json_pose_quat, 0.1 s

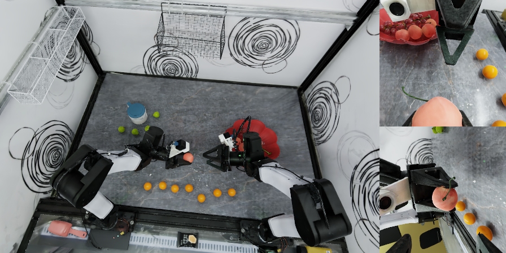R 241 -62 127, 2 95 -31, -8 -31 -95, 65. L 246 22 91, 5 -92 -40, -99 -9 8, 39. Camera -38 4 896, 48 3 -88, 9 -100 2
{"right": {"position": [0.241, -0.062, 0.127], "rotation": [0.587, -0.808, 0.037, 0.016], "gripper": 0.065}, "left": {"position": [0.246, 0.022, 0.091], "rotation": [0.396, 0.630, -0.548, 0.381], "gripper": 0.039}}

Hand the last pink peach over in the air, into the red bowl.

{"right": {"position": [0.247, -0.053, 0.137], "rotation": [0.602, -0.798, 0.016, 0.005]}, "left": {"position": [0.250, 0.004, 0.122], "rotation": [0.432, 0.565, -0.560, 0.425], "gripper": 0.022}}
